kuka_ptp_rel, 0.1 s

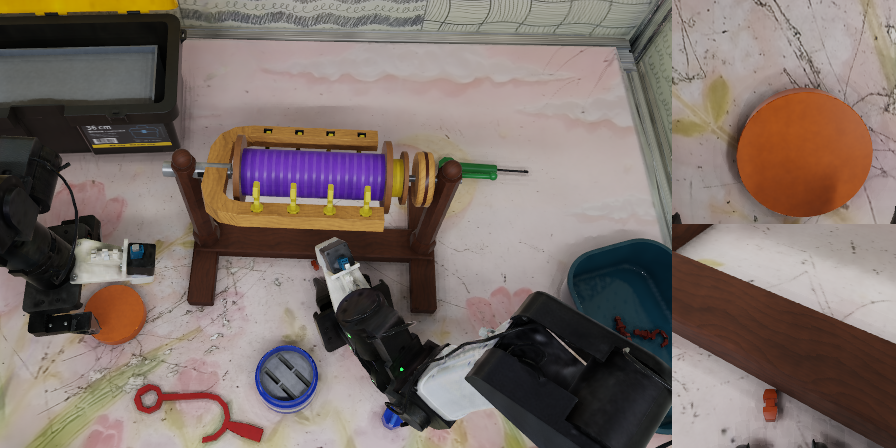R joints 48 107 27 48 18 9, 305 -42 13, 77 39 -51, 46 -89 2, 25. L joints -4 91 60 -58 10 83, 270 258 67, 0 -19 -98, -100 -6 2, 87. Camera -3 -11 843, 43 -4 -90, -1 -100 4

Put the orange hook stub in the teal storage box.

R: PTP_REL {A1 -0.08, A2 0.76, A3 0.49, A4 0.37, A5 -0.09, A6 -0.01}
R: GRIP(23.8)
L: GRIP(87.8)
